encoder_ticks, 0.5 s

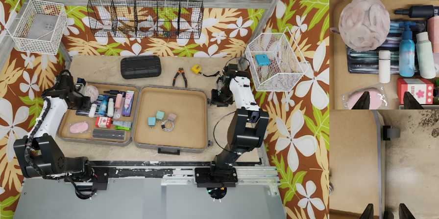R joints -7 98 81 -69 -10 -1, 325 -314 135, 7 15 -99, -8 -98 -16, 33. L joints 9 78 59 -47 6 12, 314 336 140, 41 -3 -91, -8 -100 0, 42. Camera -150 -43 958, 47 -2 -88, 0 -100 2
1968,3157,2968,1260,1937,2035,33,2145,2934,2716,1518,2112,2183,42

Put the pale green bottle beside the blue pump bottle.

1969,3158,2963,1265,1939,2036,34,2145,2934,2716,1518,2111,2183,43
